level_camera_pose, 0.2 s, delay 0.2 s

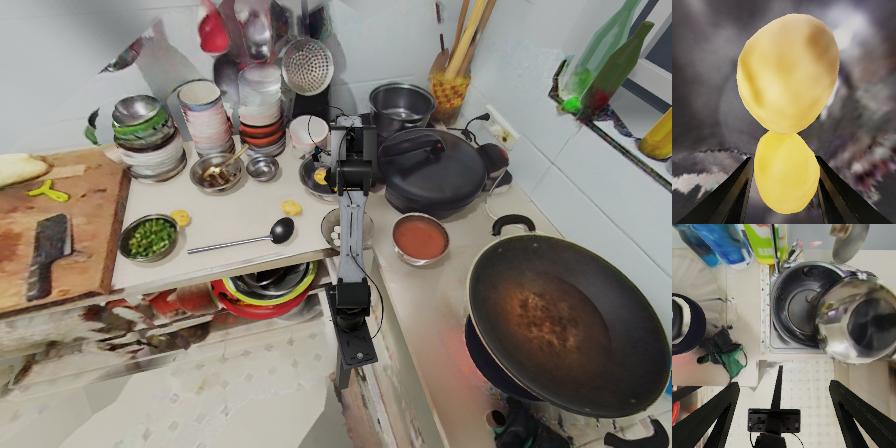R 453 475 -219, 43 89 12, 26 1 -97, 92. L 23 755 746, -8 100 4, 57 2 82, 62. Camera 778, 1 79 62, 100 -1 0
R613619195543589512526501403092 L506689437492600504557502582062

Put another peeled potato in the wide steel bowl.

L506678438492599512559495581062
